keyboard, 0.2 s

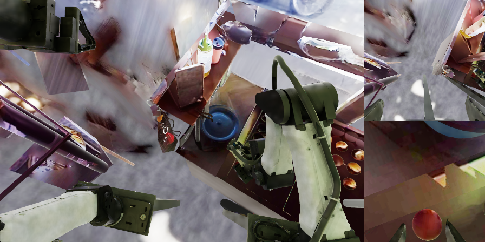R 155 794 131, -22 93 29, 80 0 60, 44. L -227 247 256, 10 90 43, 99 -3 -17, 92. Camera 829, -9 92 38, 100 9 0

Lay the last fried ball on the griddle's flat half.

R> f6 x1
